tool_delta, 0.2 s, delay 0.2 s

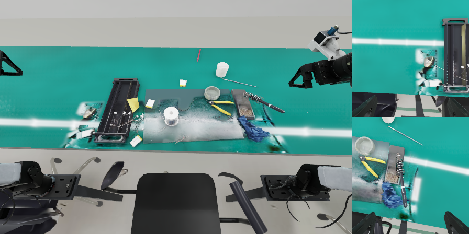R 420 339 350, -7 89 45, 99 0 17, 95. L -519 287 343, 1 89 45, 100 0 -2, 95. Camera 597, -1 85 53, 100 1 0

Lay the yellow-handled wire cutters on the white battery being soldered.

R505447548513508475500
